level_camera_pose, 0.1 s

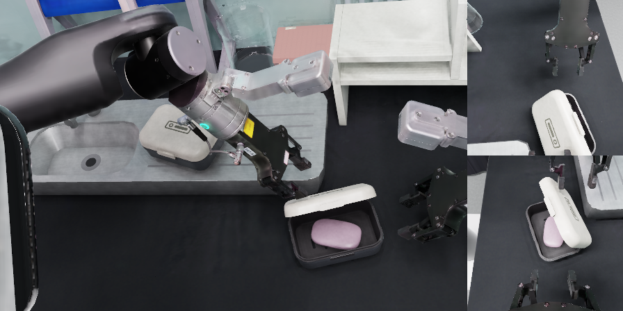R 89 673 400, -68 72 15, 22 0 98, 41. L -52 650 467, 49 87 -8, -17 0 -98, 41. Camera 760, -17 77 61, 98 22 0
R522668350432572515522500598041 L487662367549587492483500402041

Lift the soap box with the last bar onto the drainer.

R525673351431571511517500599040 L475664363549587492483500401040
